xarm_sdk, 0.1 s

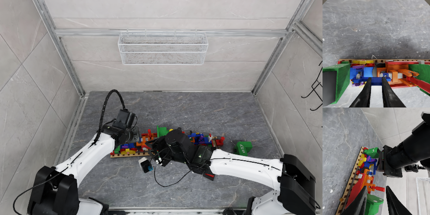R 230 107 211, 43 76 -50, 51 25 82, 37. L 329 196 139, 51 -11 -85, 8 -98 17, 21. Camera -120 65 888, 64 -1 -77, 0 -100 1
right.set_servo_cartesian([230.2, 107.0, 210.6, 121.1, -16.2, 141.0])
right.set_gripper_position(334)
left.set_servo_cartesian([328.5, 195.8, 138.7, 168.5, -29.4, 10.4])
left.set_gripper_position(191)

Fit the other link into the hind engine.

right.set_servo_cartesian([230.2, 107.0, 210.7, 121.1, -16.2, 141.0])
right.set_gripper_position(342)
left.set_servo_cartesian([327.4, 197.0, 136.8, 171.9, -29.8, 9.2])
left.set_gripper_position(91)
